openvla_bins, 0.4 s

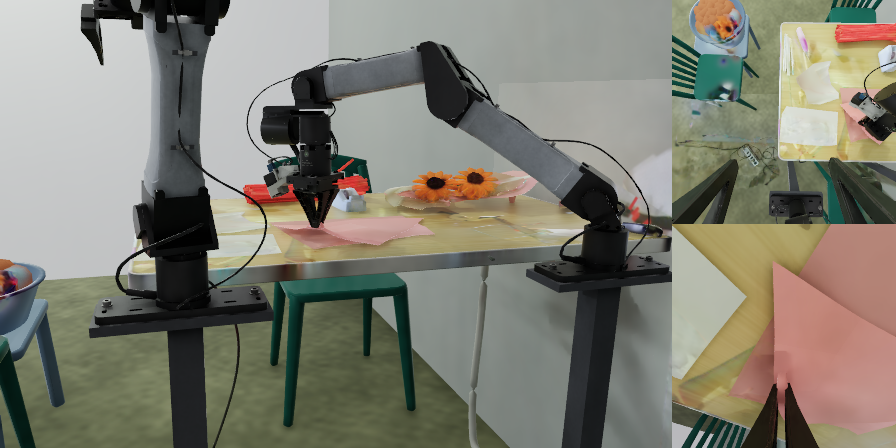R -36 -5 1088, 1 98 19, 53 -17 83, 8. L -310 -256 902, -16 74 66, 95 -6 30, 92. Camera 262, 1 -98 -22

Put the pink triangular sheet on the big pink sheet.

127 132 128 128 128 128 0 128 128 128 128 128 128 255
